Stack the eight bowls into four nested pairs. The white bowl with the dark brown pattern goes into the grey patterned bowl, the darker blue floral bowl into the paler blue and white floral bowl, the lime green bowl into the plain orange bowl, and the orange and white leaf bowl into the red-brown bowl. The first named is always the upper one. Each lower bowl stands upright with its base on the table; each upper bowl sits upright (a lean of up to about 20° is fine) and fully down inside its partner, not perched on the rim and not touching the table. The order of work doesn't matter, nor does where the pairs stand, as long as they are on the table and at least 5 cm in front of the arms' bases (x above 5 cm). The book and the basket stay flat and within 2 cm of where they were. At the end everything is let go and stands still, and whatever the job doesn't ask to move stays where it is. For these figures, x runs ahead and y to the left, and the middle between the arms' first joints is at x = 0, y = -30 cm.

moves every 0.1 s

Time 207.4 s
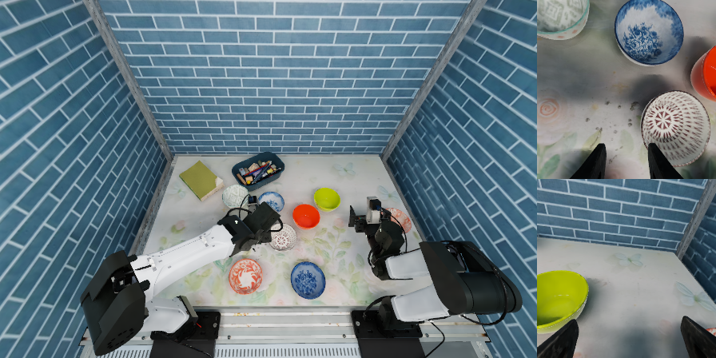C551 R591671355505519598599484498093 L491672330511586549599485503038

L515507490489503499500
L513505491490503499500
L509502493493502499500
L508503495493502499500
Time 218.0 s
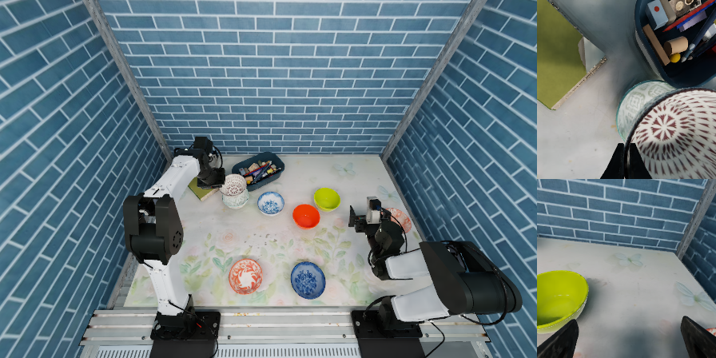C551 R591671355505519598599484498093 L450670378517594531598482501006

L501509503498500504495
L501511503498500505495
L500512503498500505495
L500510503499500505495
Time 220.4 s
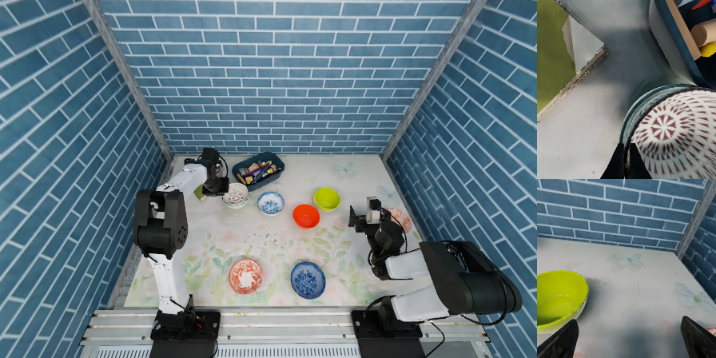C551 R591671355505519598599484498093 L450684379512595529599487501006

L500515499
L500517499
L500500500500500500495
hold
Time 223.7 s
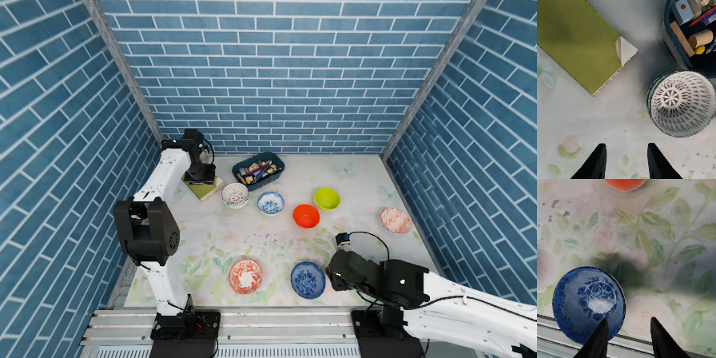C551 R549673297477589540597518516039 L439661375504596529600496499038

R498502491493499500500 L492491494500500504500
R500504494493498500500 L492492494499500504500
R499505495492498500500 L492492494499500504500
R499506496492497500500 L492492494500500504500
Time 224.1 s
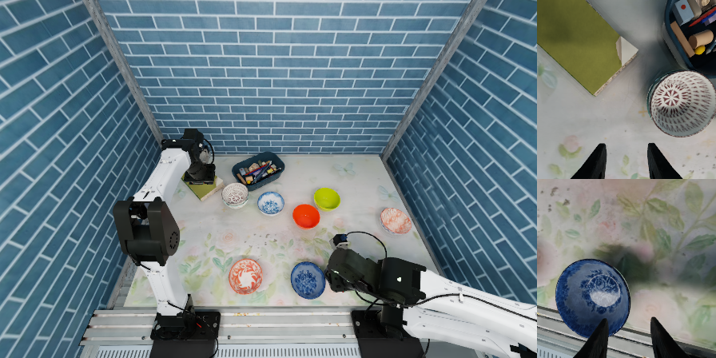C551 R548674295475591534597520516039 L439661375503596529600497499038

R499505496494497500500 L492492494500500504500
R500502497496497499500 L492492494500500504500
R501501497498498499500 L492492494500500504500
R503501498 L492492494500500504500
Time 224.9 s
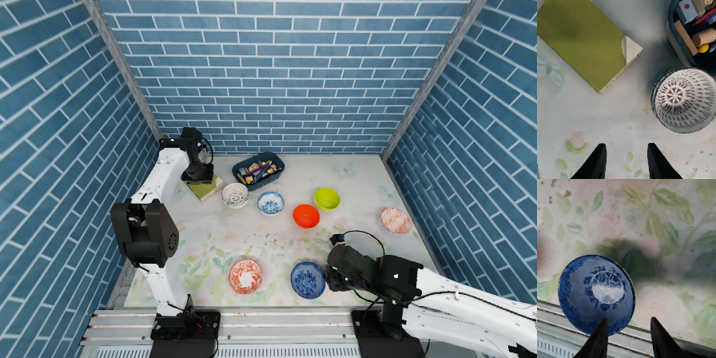C551 R546675295473592530596522517039 L438659374501596529600500499038

R504500499 L498500499
R504500499
R504500499
R504500499
R504500499
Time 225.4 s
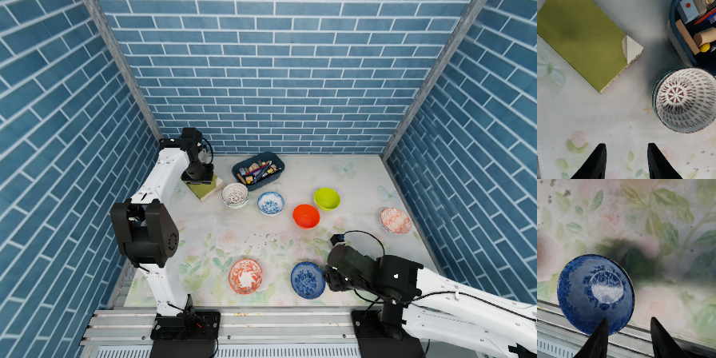C551 R547675294474592530596522517039 L437659374500596529600500499038

R504500499
R503500500
hold
hold
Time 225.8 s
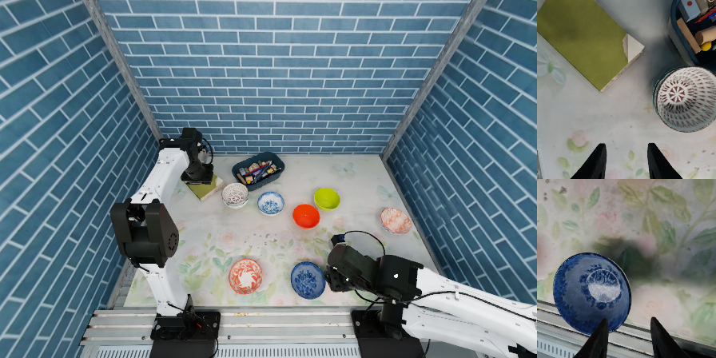C551 R548676294475592529596521517039 L437659374500596529600500499038

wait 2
R498511502
R496523504
R494535506
R492540507
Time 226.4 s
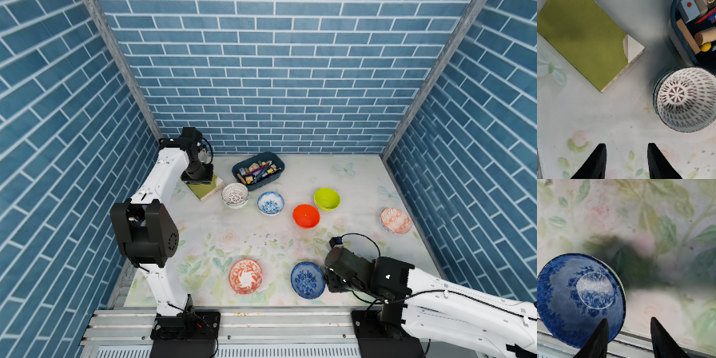C551 R548683295478593528597518516039 L437659374500596529600500499038

R489532508
R486523509502499504500
R488512508502499504462
R490506505502499504462
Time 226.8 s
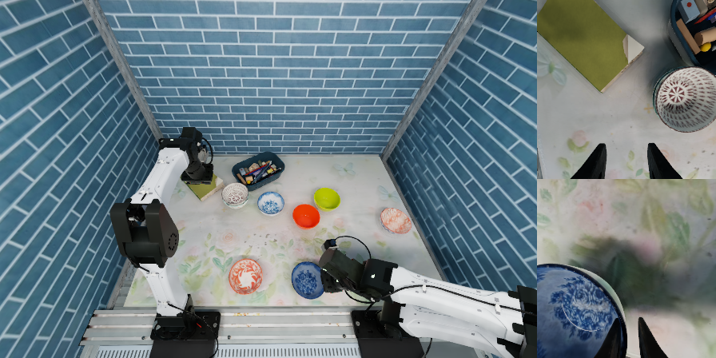C551 R546690297477593529597519517012 L437659374500596529600500499038

R494503502501499503484
R498504501501500501495
R498504500500500501495
R498504500500500501495
R498494500
R498484500
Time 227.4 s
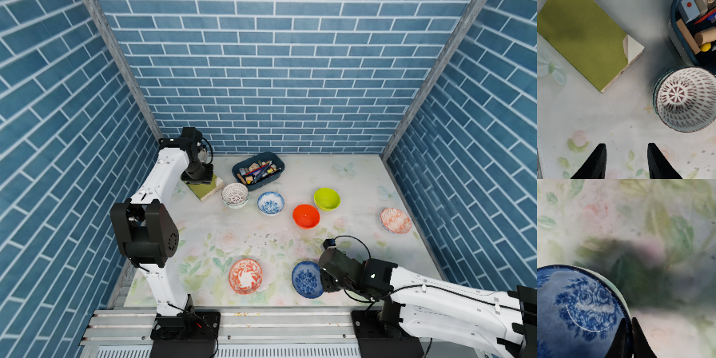C551 R546689297477593529597519517006 L437659374500596529600500499038

R496471506
R492459513501502502495
R483454530502503504495
R478457540501503503495
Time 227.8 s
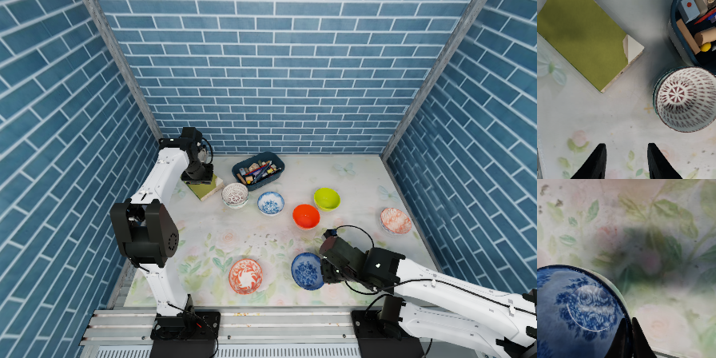C551 R544678302477593530597519514006 L437659374500596529600500499038

R478469543
R478477540500500501495
R479482535
R478483536500499503495
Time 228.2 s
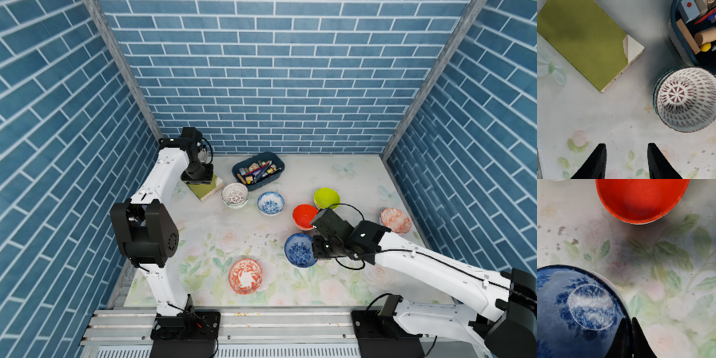C551 R539671316480593530598517511006 L437659374500596529600500499038

R477483539501500503495
R476483539501500504495
R476483540502500504495
R476484540501500504495
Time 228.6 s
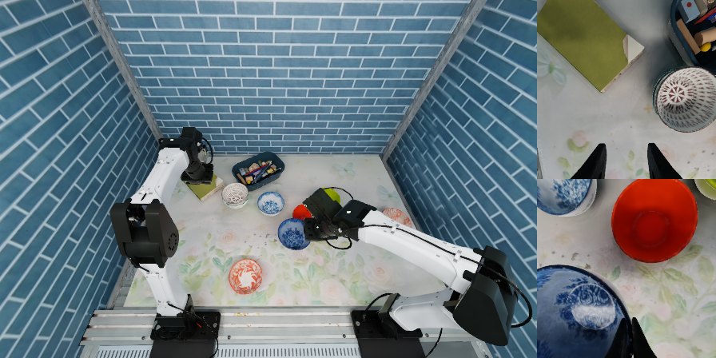C551 R534668328481593530598518509006 L437659374500596529600500499038

R477485540501501504495
R476486541501501503495
R477486540501501503495
R477487539501501503495
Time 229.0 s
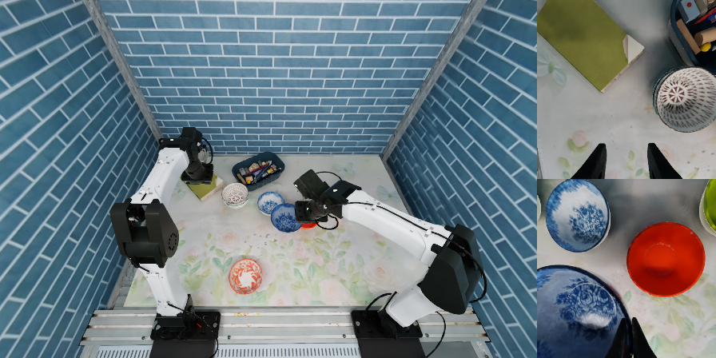C551 R528664341481593531598518507006 L437659374500596529600500499038

R478487539501501503495
R479487539501501503495
R479488538501501503495
R479491539501501503495
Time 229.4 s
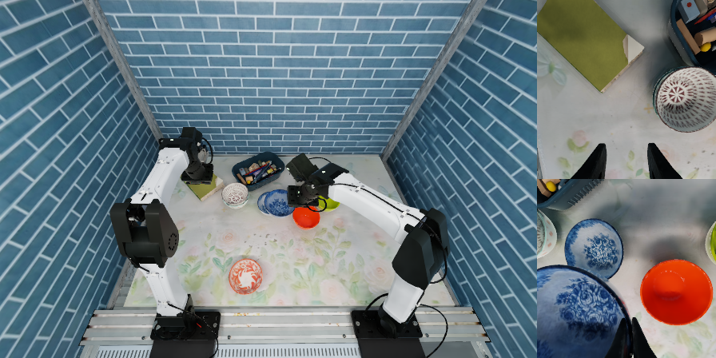C551 R522661354481593532598518505006 L437659374500596529600500499038

R479494538500501502495
R481497535
R485499525499501502495
R489505517
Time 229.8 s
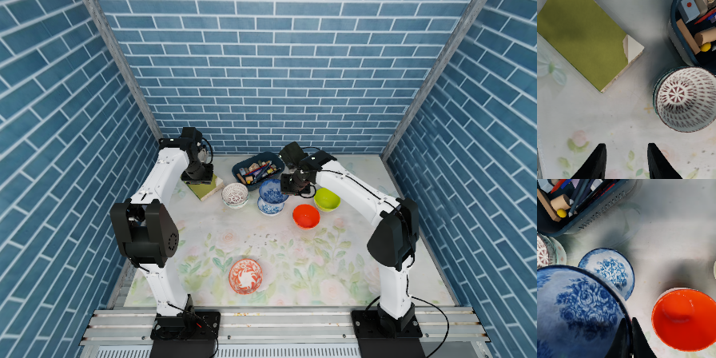C551 R518661365482593532598518503006 L437659374500596529600500499038

R491508513500501502495
R490510513500501503495
R489510514501502503495
R488506515502502504495
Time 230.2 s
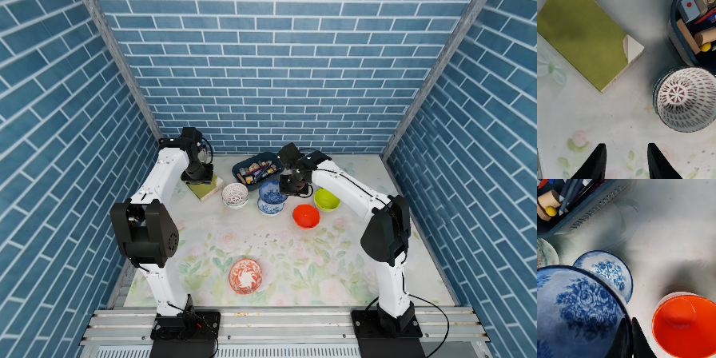C551 R517665366484594530599516502006 L437659374500596529600500499038

R488501513503501505495
R489500512504502505495
R489501512504502505495
R490504511503502505495
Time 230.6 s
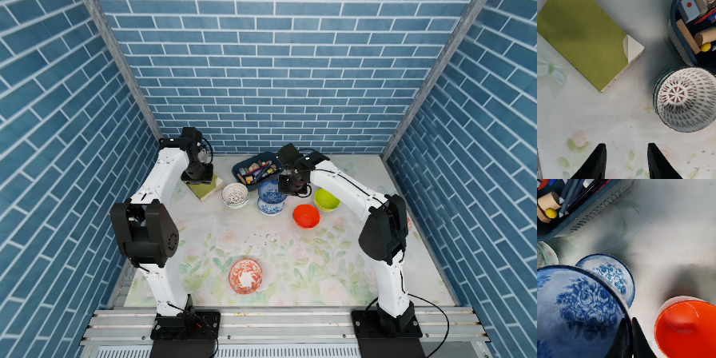C551 R517666368483594531599517502006 L437659374500596529600500499038

R491507510503502504495
R492508508502502504495
R493508507501502503495
R493506507501502503495
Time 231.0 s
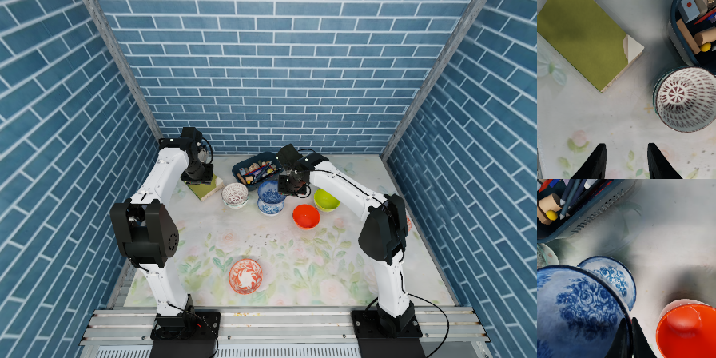C551 R516667368483594531598517502006 L437659374500596529600500499038

R493504507502502503495
R493503507502502504495
R493502507502502504495
R493502506502502503495
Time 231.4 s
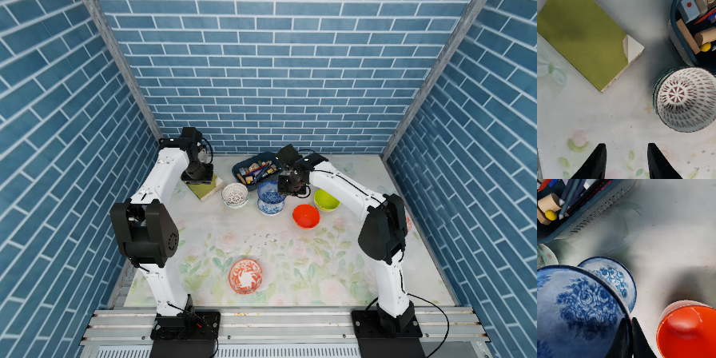C551 R516668368483593531598517502006 L437659374500596529600500499038

R493502506502502503495
R493502506501502503495
R493502506501502503495
R493502506502502503495
R493501506502502504495
R493500506502502504495
R493500506502502504495
R493500506502502503495
R493501506502502503495
R493501506502502503495
R494500506502502503495
R494501506502502503495
R494501506502502503495
R493501506502502503495
R493501506502502503495
R494501506502502503495
R493500506502502503495
R493500506502502504495
R494500506502502504495
R494503506502502503495
R494507505502502503495
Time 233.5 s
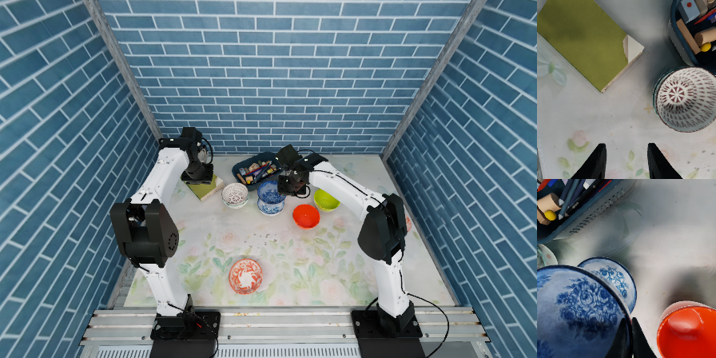C551 R516668369483593531598517502006 L437659374500596529600500499038

R495508505502502503495
R495509506502502503495
R494507507502502504495
R493505508503502504495
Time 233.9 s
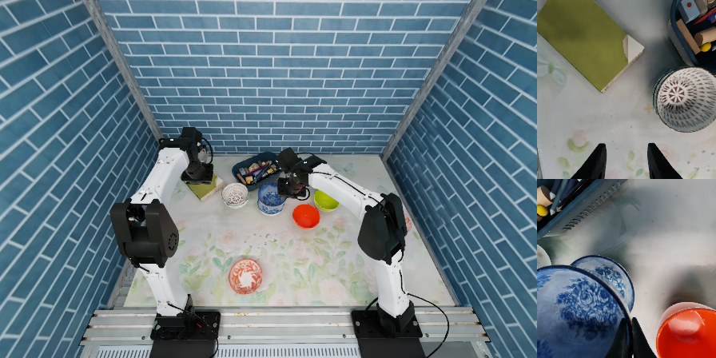C551 R516671368483594530599517502006 L437659374500596529600500499038

R493507507503502504495
R493508507503502504495
R493507507502502504495
R493506507503502504495
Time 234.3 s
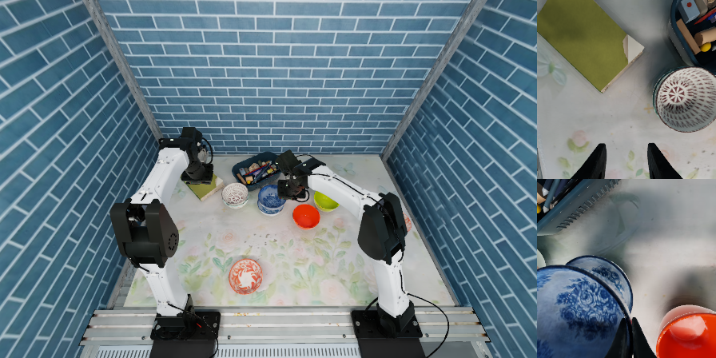C551 R517674368484594530599517502006 L437659374500596529600500499038

R493506507503502504495
R493508506503502504495
R493507506502502504495
R493507507503502504495
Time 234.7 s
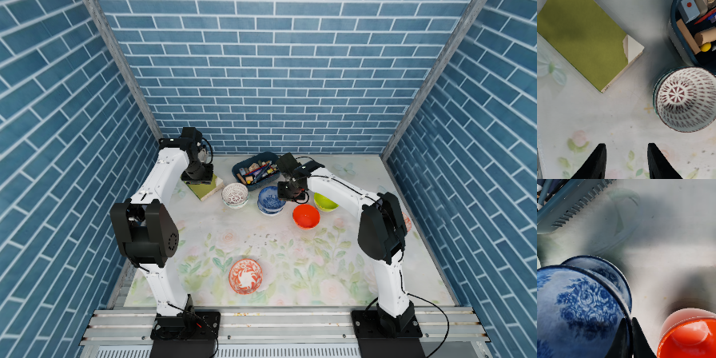C551 R517677368484594530599517502006 L437659374500596529600500499038

R492506508503502504495
R493508507503502504495
R493509507502502504495
R493509506502502504495
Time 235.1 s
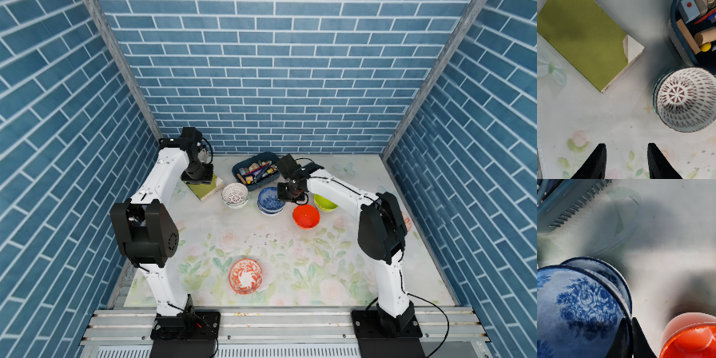C551 R516678368483594531599517502006 L437659374500596529600500499038

R493509506502502504495
R493511506502502504495
R494511506502502504495
R494512505501502503495
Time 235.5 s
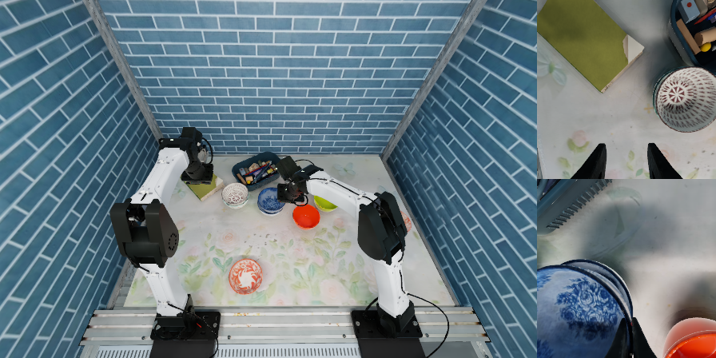C551 R516680369482593532598518502006 L437659374500596529600500499038

R495513504501502503495
R495513504501502503495
R496515503500502502495
R495515504500502502495
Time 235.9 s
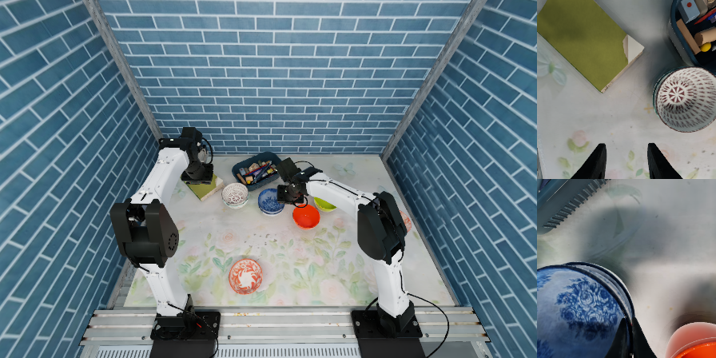C551 R516682369482593532598518502006 L437659374500596529600500499038

R495515504500502502495
R496517502
R500500500500500500495
R500500500
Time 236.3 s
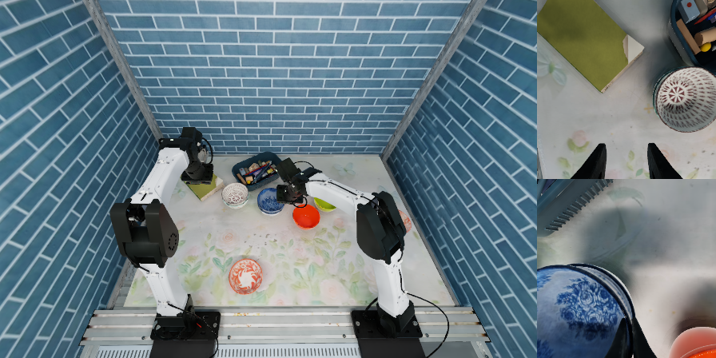C551 R515683370481592533598519502006 L437659374500596529600500499038

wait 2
R500501500500500500533
R500501500500500500533
R500500500500500500523
hold
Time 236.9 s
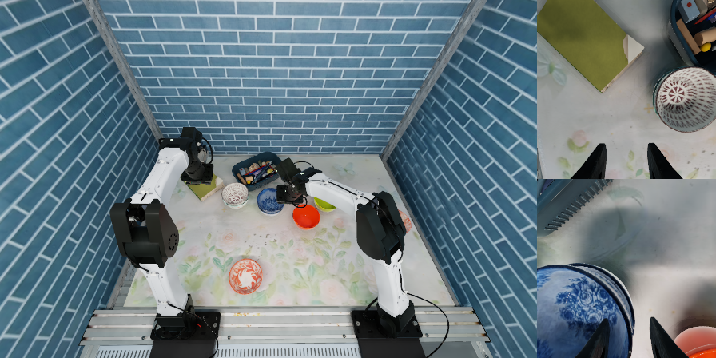C551 R515683370481593533598519502038 L437659374500596529600500499038

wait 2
R501494499
R502487497
R504473493
R506458490500500501500
R514442488500500501500
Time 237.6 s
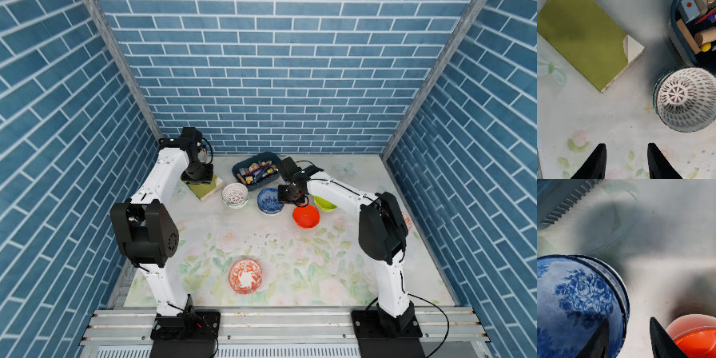C551 R517679367483594531598517502038 L437659374500596529600500499038

R522434487499500501500
R534446488
R541463488495499500500
R540479488494499499500
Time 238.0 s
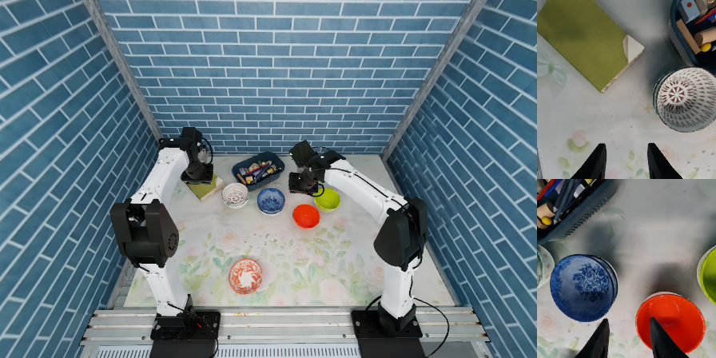C551 R527661367482593532598519500038 L437659374500596529600500499038

R540491490494498499500
R539496492495497499500
R537498493495497500500
R539500496496497500500
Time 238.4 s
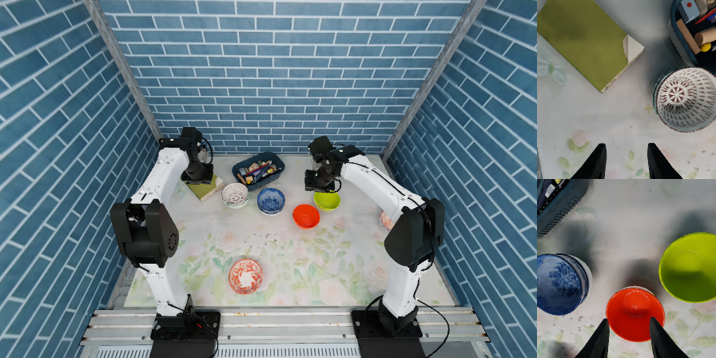C551 R541660367484595528599517498038 L437659374500596529600500499038

R538504497496496500500
R536506497496496500500
R536507498497496501500
R535508499497496501500
